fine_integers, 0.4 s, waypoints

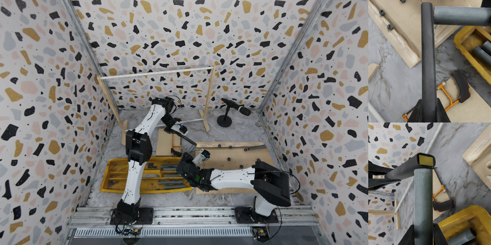R 268 36 138, 90 18 -40, -25 -55 -80, 19. L 393 71 159, -19 -54 -82, -75 62 -23, 14. Camera -125 66 894, 64 -2 -77, -1 -100 1
26784,3640,13802,-20027,9171,-11632,1905,39283,7101,15922,10588,-24413,6110,1449

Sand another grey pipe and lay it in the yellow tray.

26750,3602,13762,-20059,9163,-11654,0,34971,2630,15690,8797,-24823,5177,0
